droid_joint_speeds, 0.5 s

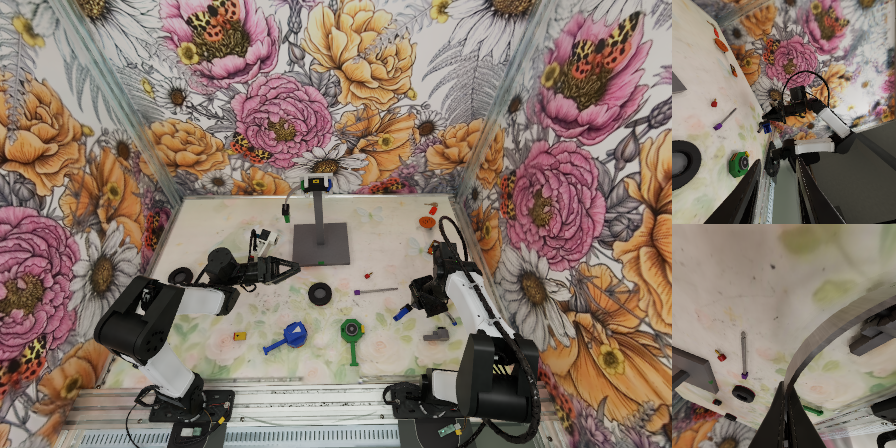R joints -7 75 49 -57 -14 64, 232 -291 85, 17 23 -96, -92 -30 -23, 5. L joints -18 98 33 68 67 -71, 288 49 193, 9 -100 3, -39 -1 92, 37. Camera -140 -58 887, 64 -1 -77, -1 -100 0

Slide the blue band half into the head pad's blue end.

[0.15, -0.48, -0.36, 0.62, -0.59, -0.56, 1.00, 0.00, 0.00, 0.00, 0.00, 0.00, 0.00, 0.61]
